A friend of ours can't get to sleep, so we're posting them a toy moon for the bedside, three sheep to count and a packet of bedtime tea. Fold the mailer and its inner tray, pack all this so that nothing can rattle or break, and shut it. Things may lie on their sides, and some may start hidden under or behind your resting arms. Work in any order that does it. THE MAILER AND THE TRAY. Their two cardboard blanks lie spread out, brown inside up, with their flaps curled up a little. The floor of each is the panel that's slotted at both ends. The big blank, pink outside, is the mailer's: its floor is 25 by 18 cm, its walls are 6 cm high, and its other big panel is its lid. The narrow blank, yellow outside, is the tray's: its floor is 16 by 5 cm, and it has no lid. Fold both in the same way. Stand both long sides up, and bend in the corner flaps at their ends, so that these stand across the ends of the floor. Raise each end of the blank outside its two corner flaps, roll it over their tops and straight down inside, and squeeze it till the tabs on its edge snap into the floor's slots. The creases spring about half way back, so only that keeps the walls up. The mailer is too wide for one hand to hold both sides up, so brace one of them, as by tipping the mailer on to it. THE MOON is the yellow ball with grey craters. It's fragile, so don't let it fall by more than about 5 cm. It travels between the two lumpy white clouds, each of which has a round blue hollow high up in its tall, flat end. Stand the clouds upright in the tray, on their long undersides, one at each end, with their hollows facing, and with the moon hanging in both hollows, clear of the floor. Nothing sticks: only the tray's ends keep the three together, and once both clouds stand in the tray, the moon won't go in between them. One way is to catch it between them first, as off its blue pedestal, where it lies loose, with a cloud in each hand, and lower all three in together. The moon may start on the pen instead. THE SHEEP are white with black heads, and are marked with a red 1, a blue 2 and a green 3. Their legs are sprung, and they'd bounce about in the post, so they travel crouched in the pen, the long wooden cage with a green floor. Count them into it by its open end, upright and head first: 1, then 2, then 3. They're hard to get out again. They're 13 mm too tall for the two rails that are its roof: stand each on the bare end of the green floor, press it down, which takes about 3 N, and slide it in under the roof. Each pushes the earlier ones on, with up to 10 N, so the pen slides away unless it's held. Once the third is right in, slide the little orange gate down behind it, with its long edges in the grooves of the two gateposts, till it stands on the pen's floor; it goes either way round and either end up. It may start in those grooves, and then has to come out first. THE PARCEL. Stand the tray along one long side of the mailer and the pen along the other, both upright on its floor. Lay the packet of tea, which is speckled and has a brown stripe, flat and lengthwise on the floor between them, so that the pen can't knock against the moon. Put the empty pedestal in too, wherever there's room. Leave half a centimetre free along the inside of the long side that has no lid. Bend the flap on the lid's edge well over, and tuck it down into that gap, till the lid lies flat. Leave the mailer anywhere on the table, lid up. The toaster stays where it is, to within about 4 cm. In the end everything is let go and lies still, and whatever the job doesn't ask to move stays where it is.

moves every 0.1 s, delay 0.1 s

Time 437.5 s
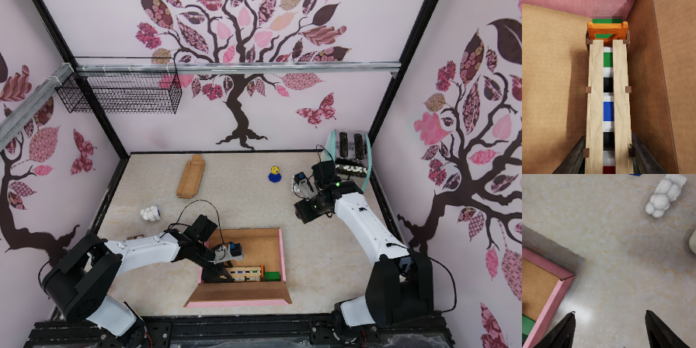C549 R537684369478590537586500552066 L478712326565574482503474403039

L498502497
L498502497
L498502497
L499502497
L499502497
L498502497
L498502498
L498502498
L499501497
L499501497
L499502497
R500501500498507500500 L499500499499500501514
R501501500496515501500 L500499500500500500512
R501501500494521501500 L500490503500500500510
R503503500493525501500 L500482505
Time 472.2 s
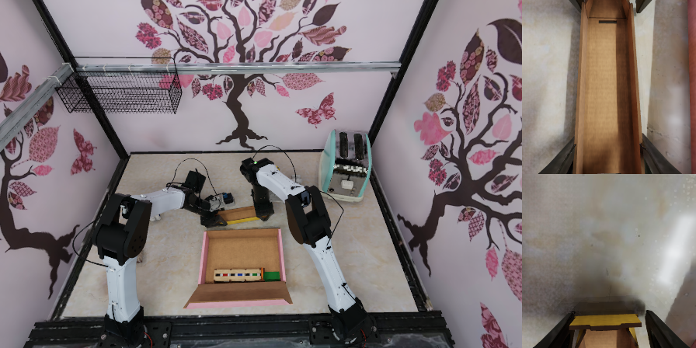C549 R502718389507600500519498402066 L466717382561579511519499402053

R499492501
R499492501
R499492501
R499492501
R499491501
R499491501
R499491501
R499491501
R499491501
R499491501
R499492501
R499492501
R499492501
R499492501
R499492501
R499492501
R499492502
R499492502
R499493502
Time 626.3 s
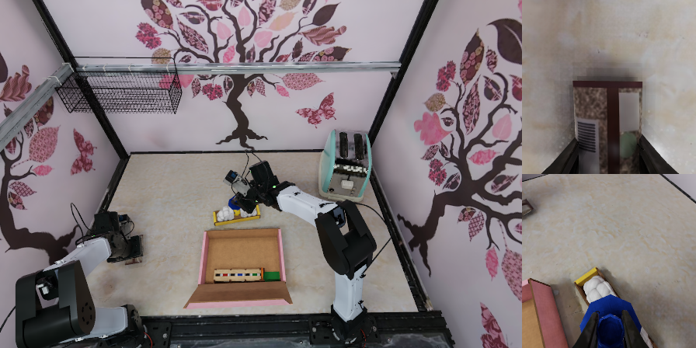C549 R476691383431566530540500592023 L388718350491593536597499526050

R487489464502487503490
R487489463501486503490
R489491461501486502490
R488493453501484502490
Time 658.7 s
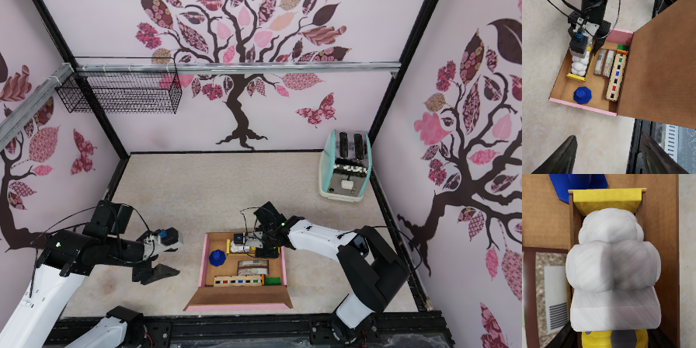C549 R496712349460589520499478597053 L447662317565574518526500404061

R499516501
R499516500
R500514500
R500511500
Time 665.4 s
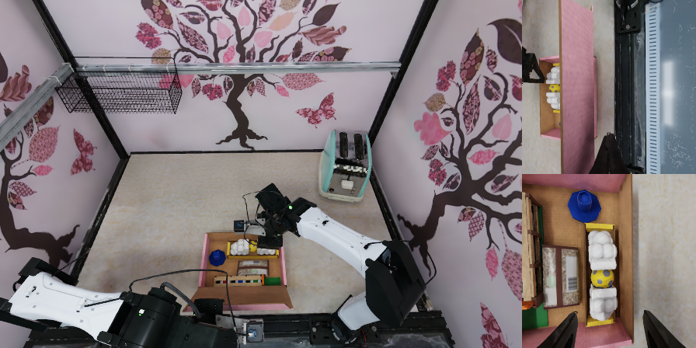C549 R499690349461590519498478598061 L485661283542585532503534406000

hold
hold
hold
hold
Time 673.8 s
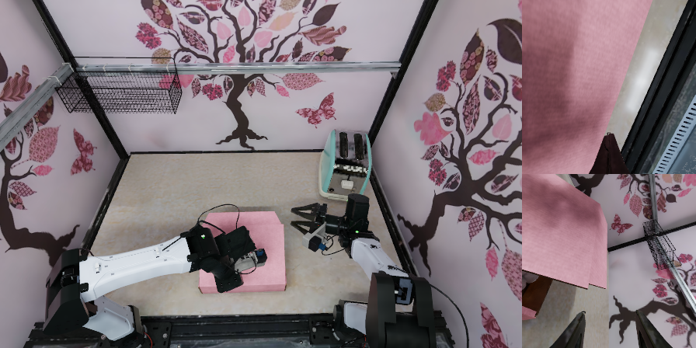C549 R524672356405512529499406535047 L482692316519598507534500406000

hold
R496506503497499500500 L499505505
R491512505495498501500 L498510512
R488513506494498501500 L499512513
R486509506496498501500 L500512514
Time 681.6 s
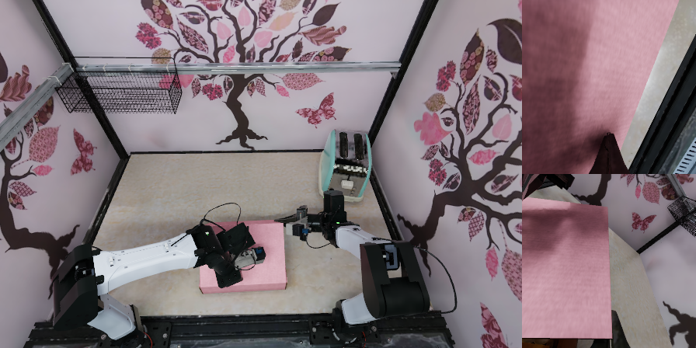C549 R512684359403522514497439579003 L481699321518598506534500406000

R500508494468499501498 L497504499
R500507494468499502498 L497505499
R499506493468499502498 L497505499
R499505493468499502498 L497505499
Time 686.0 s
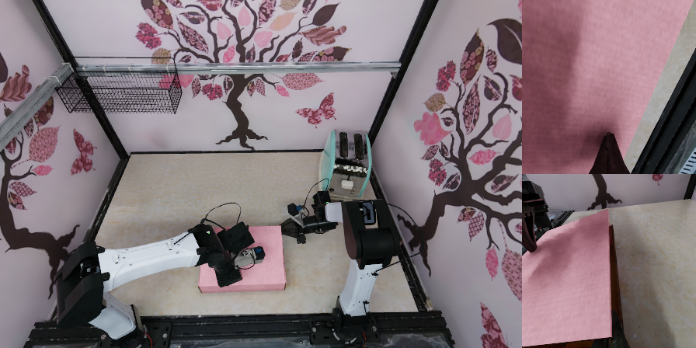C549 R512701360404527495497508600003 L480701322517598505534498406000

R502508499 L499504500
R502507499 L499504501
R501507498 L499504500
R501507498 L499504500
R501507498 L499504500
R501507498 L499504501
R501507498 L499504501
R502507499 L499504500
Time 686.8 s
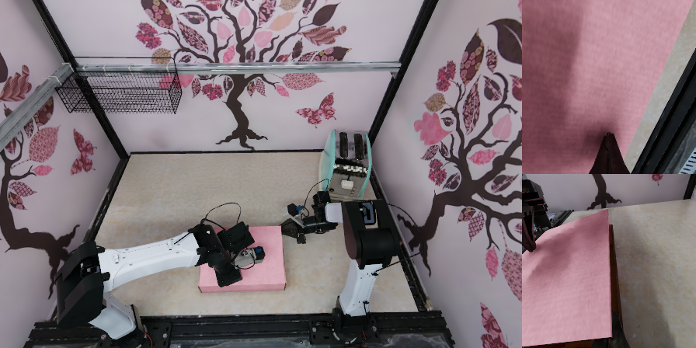C549 R512701360404527495498508600003 L480701322517598505534498406000

R502507499 L499504500
R501507498 L499504500
R501507498 L499504501
R501507498 L499504500
R502507498 L499504500
R501507498 L499504500
R501507498 L499504501
R501507498 L499504501
R502507498 L499504500
R502507498 L499504500
R501507498 L499504501
R501507498 L499504500
R501507498 L499504500
R501507498 L499504500
R501507498 L499504500
R501503499499500499514 L499504500
R501500500500500500508 L499504500
R507499499500500500506 L499504500
R512497498 L499504501
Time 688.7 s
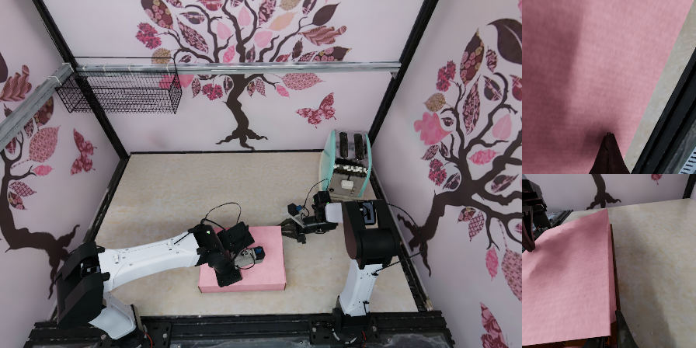C549 R512701360404528496498508600011 L480701322517598505534498406000

R518496497498499500500 L499504501
R522496496 L499504501
R523496494 L499504500
R523494491 L499504501
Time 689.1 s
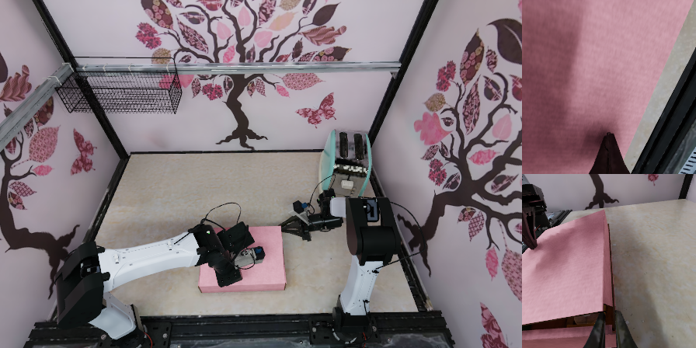C549 R519699362404527497499508600011 L480701322517598505534498406000

R518486492500502494500 L499504501
R514479494502506488500 L499504501
R508472495506509482500 L499504501
R507467502508511479500 L499504501
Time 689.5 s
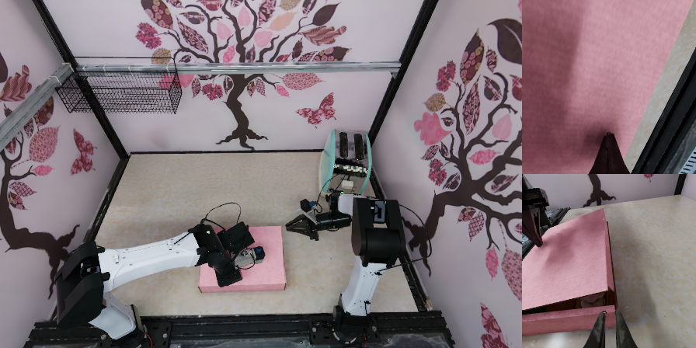C549 R523691361407537504506503600011 L480701322517598505534498406000

R497478503505511481500 L499504501
R487491500500509484500 L499504501
R474504494496507487500 L499504501
R468506493497507489500 L499504501
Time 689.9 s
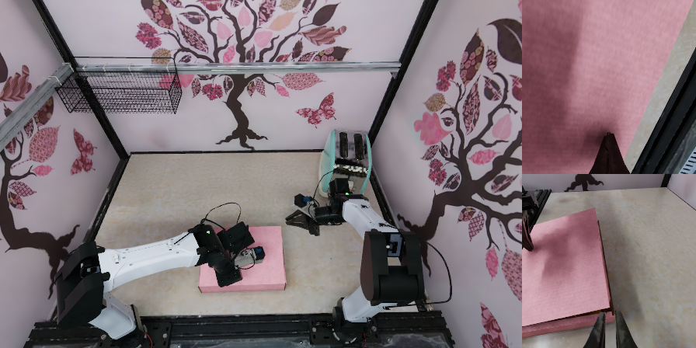C549 R517686358414551510511501599011 L480701322517598505534498406000

R477504498499506492500 L499504501
R476501501501506493500 L499504501
R472500501502506493500 L499504501
R477501500502505494500 L499504501
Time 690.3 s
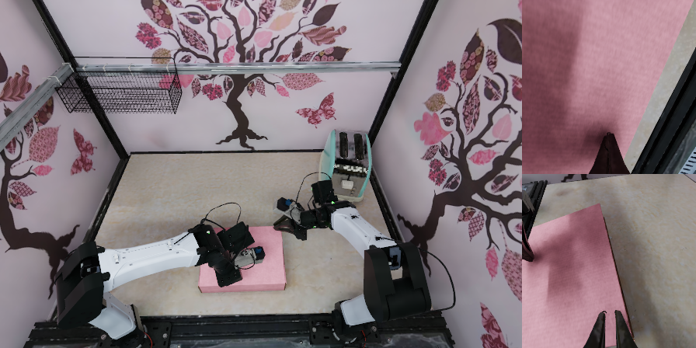C549 R507688354418557509513503599011 L480701322517598505534498406000

R478501500503505495500 L499504500
R481502504504506495500 L499504501
R486510506504505496500 L499504501
R490515508505503497500 L499504501
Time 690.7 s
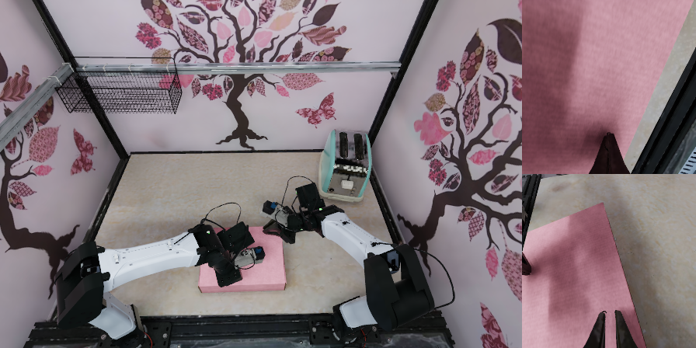C549 R500690352421561510516504599011 L480701322517598505534498406000

R498520513505503499500 L499504501
R500523514505502499500 L499504501
R501523511504501498500 L500502501501500500500
R502519509504501498500 L500500501
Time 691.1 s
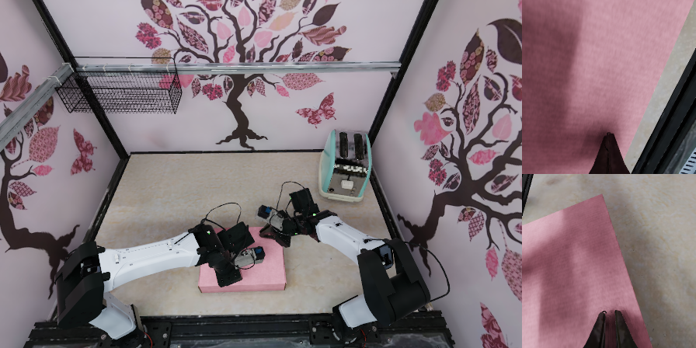C549 R500696354422562511517504598011 L480702322517598504534498406000

R503518507503501497500 L501495502
R504519505502502497500 L502491503502500499500
R504515505502501497500 L502490503
R505516504502501496500 L503487503
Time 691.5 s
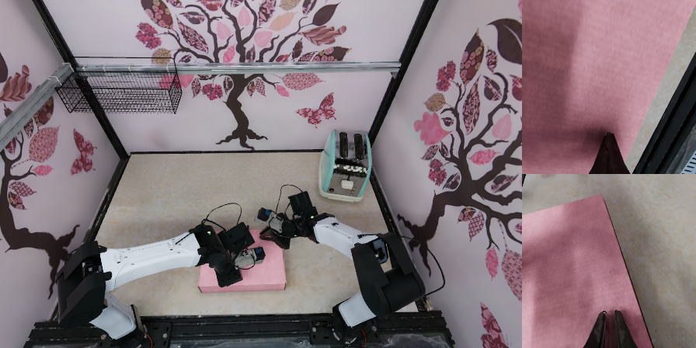C549 R500700354423562511518505598011 L480702322517598504534498406000

R505516503501501496500 L504484504502499498500
R506517503501501496500 L504483504502499497500
R506515503501501496500 L504483504502500497500
R506515502501501496500 L503485503502500498500
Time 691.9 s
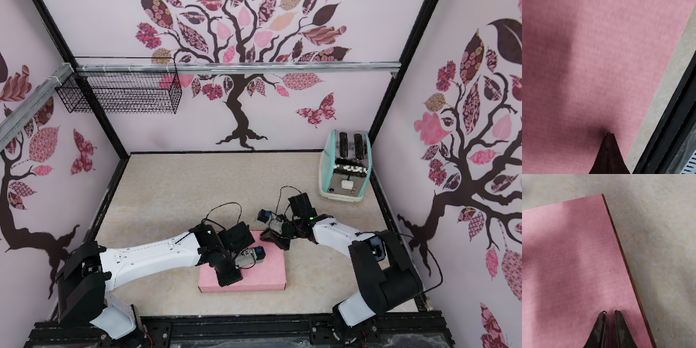C549 R500701354423563511518505598011 L480701322517598505534498406000

R507518502500502495500 L504485503502500498500
R507521501500502495500 L504485502502500498500
R508524501499502494500 L504485502502500498500
R508523501499502494500 L503486502
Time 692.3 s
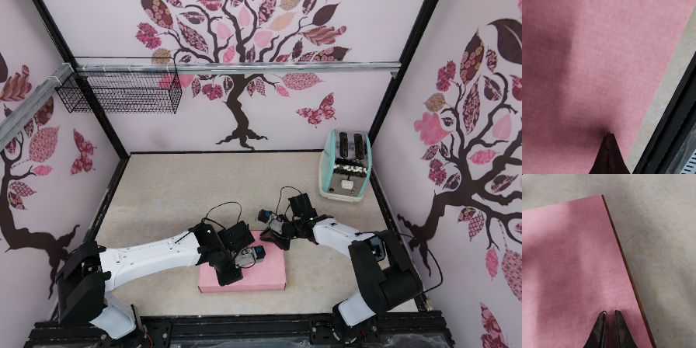C549 R500701354422561512518505598011 L480701322518598505534498406000

R508523500498502493500 L503486502
R508523499498502493500 L503486502502500498500
R509523499498502492500 L504486502502500498500
R509523499498502492500 L504486502502500498500
R509523499498502492500 L504486502502500498500
R509523499498502492500 L504486502502500498500
R510523499498502492500 L503487502502500498500
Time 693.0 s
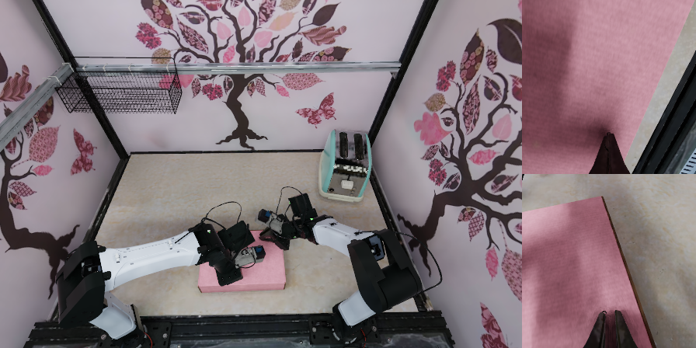C549 R500701354422561511518505598011 L481700323518598505534498406000

R510523499498502492500 L503489502
R509523499498502492500 L500492501
R509523499498502492500 L500493500
R509523499498502492500 L500493500
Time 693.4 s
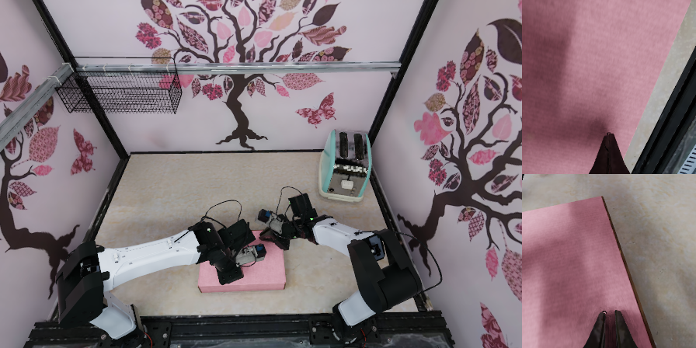C549 R500701354422561511518505598011 L481699323518598505534499406000

R510523500498502492500 L501493501
R510523499498502492500 L501493501
R509523499498502492500 L501493501
R509523499498502492500 L501493501
R509523499498502492500 L501493501
R510523499498502492500 L501494501
R509523499498502492500 L500495500
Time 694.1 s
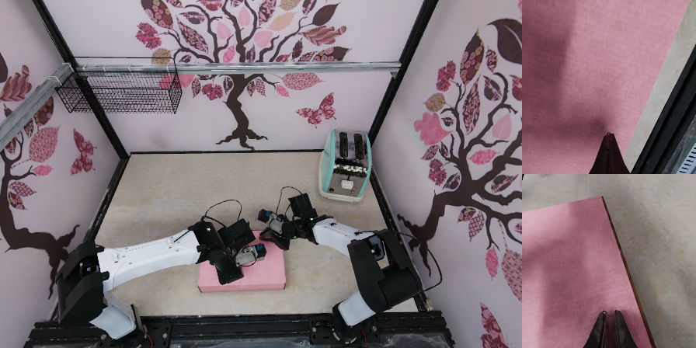C549 R500701354422561511518505598011 L481699323519598505534499406000

R509523499498502492500 L500496500
R509523499498502492500 L500496500
R510523500498502492500 L500497500
R510523499498502492500 L500497500
R510523499498502492500 L500497500
R509523499498502492500 L500497500
R507501499499502494540 L499477500501500499540
R505480499499501496540 L497458500500500500540
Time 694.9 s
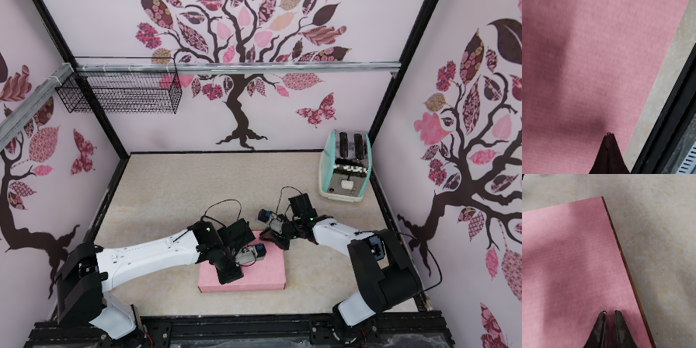C549 R500701353422562509517507598032 L482695323519598506534499406019

R510463501501502497540 L485452505501498498540
R513449503504502500540 L470458507501496496540
R522455500503504499539 L453479508501494497540
R529467495501506495524 L450492507500495497536
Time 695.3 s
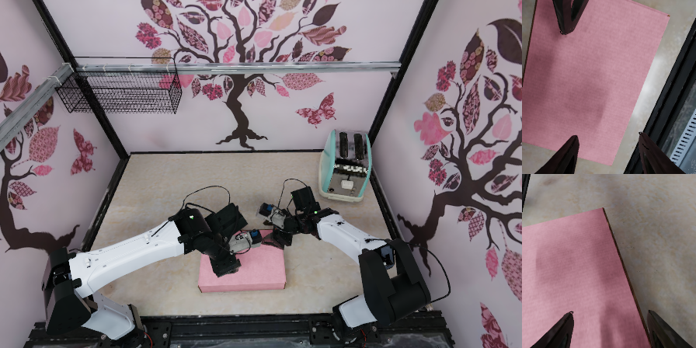C549 R504688354423562514523506597088 L474680328526596514540502408080

R532479491499507493508 L454502505500496497519
R538484490499508491500 L458504506500497496507
R543485491500509490500 L461502507500498494500
R544486492501508489500 L464501508501498493500
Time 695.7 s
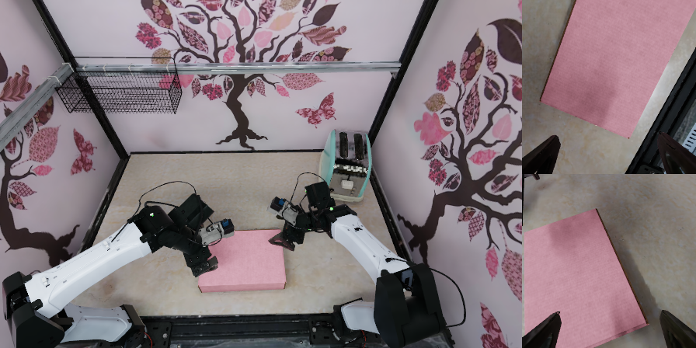C549 R514683352428567519532508594092 L460678331528594519547503412093

R544487491501508489500 L465501508501499492500
R545488490501507488500 L466501508501499492500
R544488490501507488500 L468501508501500491500
R544487489501507488500 L469500507502501491500
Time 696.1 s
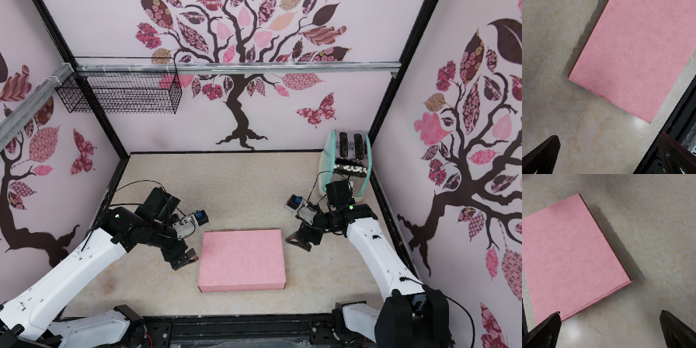C549 R530679350438574527546506589092 L444676337534590527556504417093

R544487489500506488500 L470501506501502491500
R542488488500506489500 L473501505501502491500
R530492490501503491500 L484503501500504492500
R520495490501500493500 L490504499500505493500
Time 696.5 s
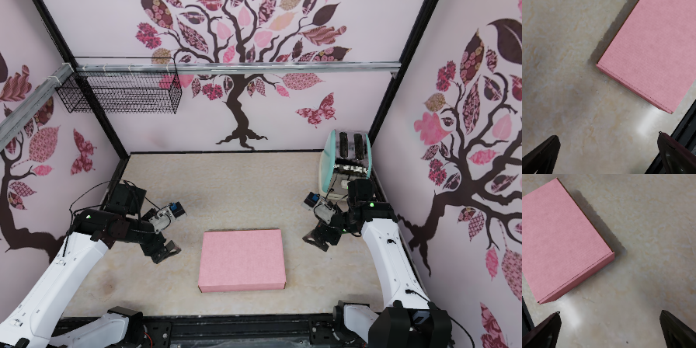C549 R541676348446578531555504584092 L433674340537587532560504420093

R513495493501498494500 L492504499500505493500
R512494496502499494500 L490503500499503493500
R511494498503499495500 L493503500499503493500
R510495499503499495500 L496503499499503493500
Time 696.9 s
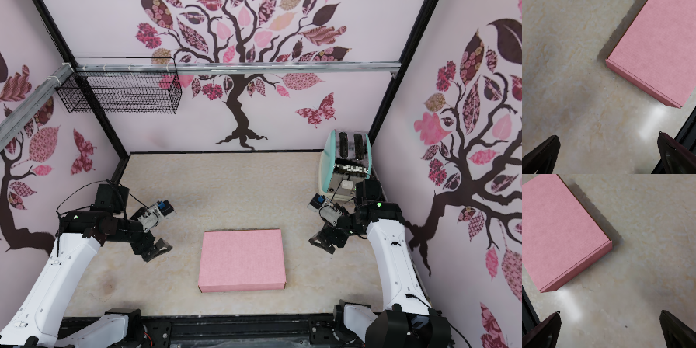C549 R544675346449580530556504583092 L427674341539585534561504421093

R509495500503499496500 L499503500499503493500
R508494500504498496500 L499504501499503494500
R508494500504498496500 L499504501498503494500
R508494500504498496500 L499503501498502494500
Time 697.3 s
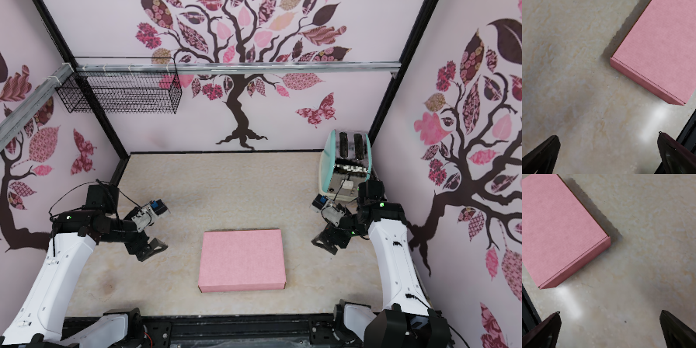C549 R545675346450581531556504583092 L424674341541584535561504421093

R507494500504498496500 L500502501498502494500
R506494501504498496500 L503501501499502494500
R505494501504498496500 L505501501499503495500
R504494501504498497500 L506501501499502495500
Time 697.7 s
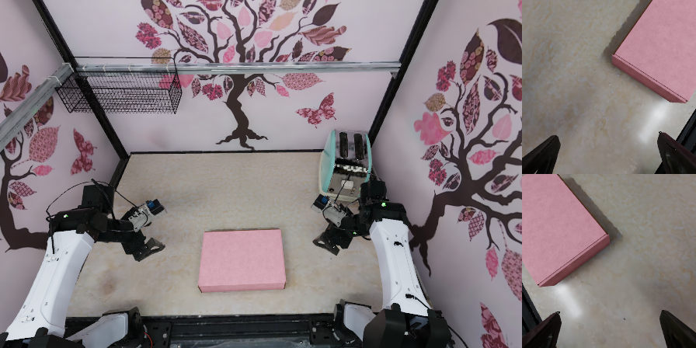C549 R546675346450581531556503582092 L423674341542584535561503421093

R504495501504498497500 L506501501499502495500
R504495501504498497500 L505501501499502495500
R503495501504498497500 L505501501499502495500
R503495501504498497500 L505501501499501495500
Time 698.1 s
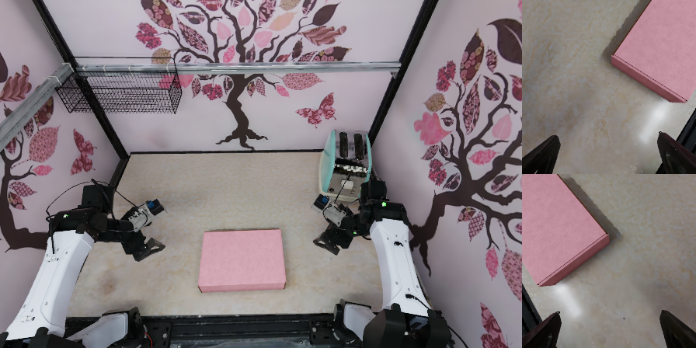C549 R546675346450581531557503582092 L423674342542584535560503420093

R503495501503498497500 L506501501499501495500
R503495501503498497500 L506501501498501495500
R503495501503498497500 L506501501498501495500
R503495502504498497500 L506501501498501495500
R503495502504498497500 L506501501499501496500
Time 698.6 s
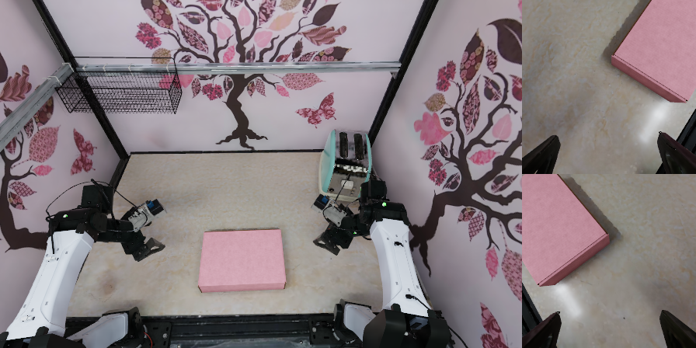C549 R546675346451581531556503583092 L423674342543584535560503420093

R503496501503498497500 L506501501499501496500
R503496501503498498500 L505501501499501496500
R503497501503499498500 L504501501499501496500
R502497501503499498500 L504501501499501496500
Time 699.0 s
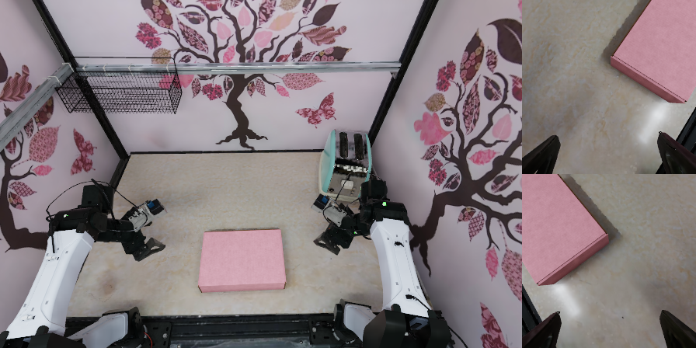C549 R546674346451581531556502583092 L424674342543583535560502420093

R502497501503499498500 L504501501499501497500
R502497501503499498500 L504501500499501497500
R502497501503499498500 L503501500
R502497501502499498500 L503501500
R502497501502499498500 L503501500
R502497501502499498500 L503501501
R502497501503498498500 L503501501
